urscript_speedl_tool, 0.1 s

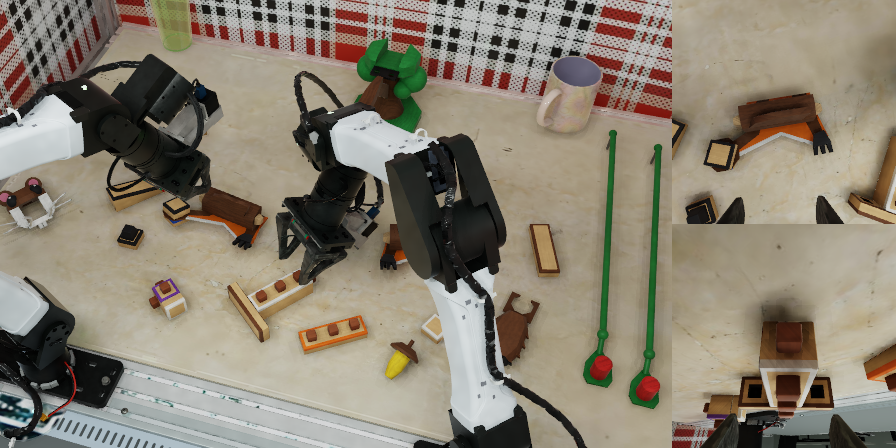R -54 888 659, -41 87 -28, 56 0 -83, 53. L -202 797 744, 29 87 40, 82 -2 -57, 44. Camera 952, 0 77 64, 100 0 0

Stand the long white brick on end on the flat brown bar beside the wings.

speedl(in_tool([-0.003, 0.008, 0.074, 0.02, -0.01, -0.02]), a=5) # right
rq_move(111) # right
speedl(in_tool([0.000, 0.000, 0.000, 0.00, 0.00, 0.00]), a=5) # left
rq_move(135) # left
